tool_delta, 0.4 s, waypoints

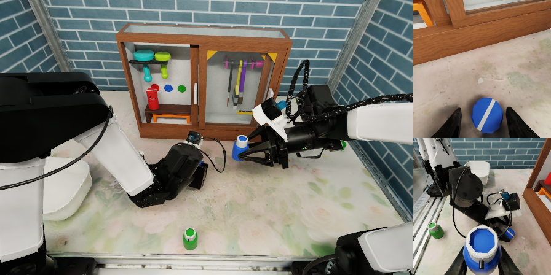R 94 349 339, -95 32 1, 1 0 100, 34. L -16 501 422, 32 51 80, 93 -1 -36, 55. Camera 522, 2 68 74, 100 -3 0

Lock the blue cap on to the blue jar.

R500500500500500500466 L502504502498502501500
